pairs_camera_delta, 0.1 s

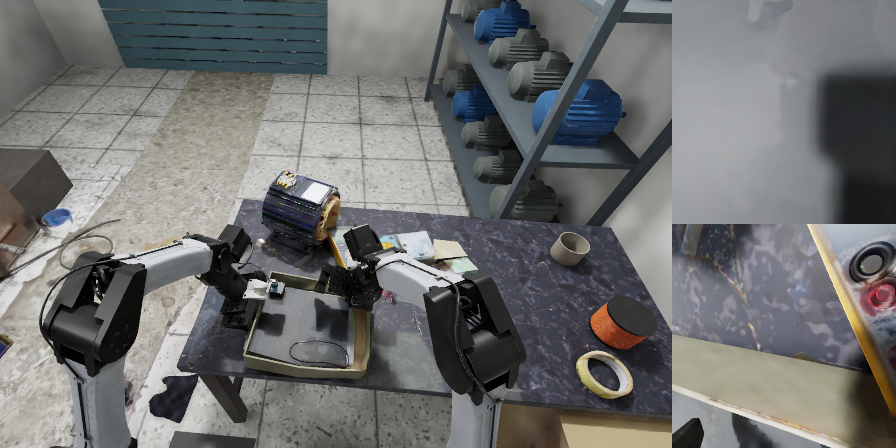R -3 175 864, -47 42 78, 86 43 29, 95. L -189 215 862, 38 67 64, -15 72 -67, 95. Camera 801, 2 -67 -74

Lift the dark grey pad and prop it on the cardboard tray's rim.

R: position x=-17 y=-27 z=-26 rotation rx=+2.1 ry=-14.4 rz=+9.9 | L: position x=-3 y=+12 z=+1 rotation rx=-1.9 ry=-0.8 rz=+0.6
